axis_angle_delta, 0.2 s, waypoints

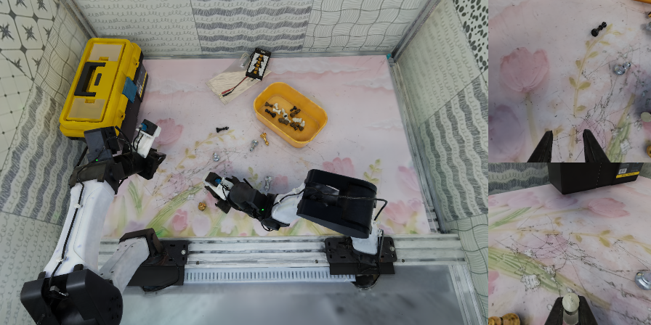R 195 140 42, 47 79 -39, 86 -50 1, 12. L 267 285 130, 54 -32 -77, -50 -86 1, 27. Camera -36 24 838, 36 1 -93, -1 -100 -2

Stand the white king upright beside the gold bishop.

right position: -0.3 0.8 1.8; rotation: 0.90 -0.42 0.10 5.0; gripper: 0.0
left position: 0.0 0.0 0.0; gripper: 2.7
